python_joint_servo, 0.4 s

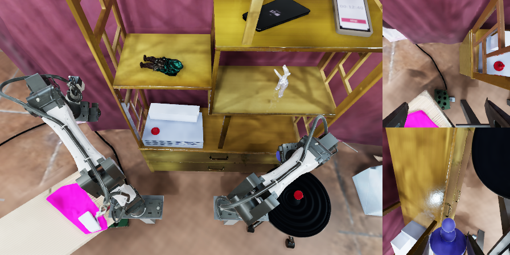R joints -55 68 61 -73 -23 29, 177 -357 166, 41 9 -91, -90 -12 -42, 41. L joints 40 89 111 -89 19 37, 275 381 311, 49 -1 -87, -1 -100 0, 92. Camera -163 -16 983, 49 1 -87, 2 -100 -1
right.servo_j([-0.960, 1.189, 1.069, -1.275, -0.395, 0.507])
right.gripper.move(0.041)
left.servo_j([0.706, 1.556, 1.934, -1.550, 0.339, 0.645])
left.gripper.move(0.092)

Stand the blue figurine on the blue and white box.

right.servo_j([-0.752, 1.019, 0.943, -1.247, -0.438, 0.471])
right.gripper.move(0.038)
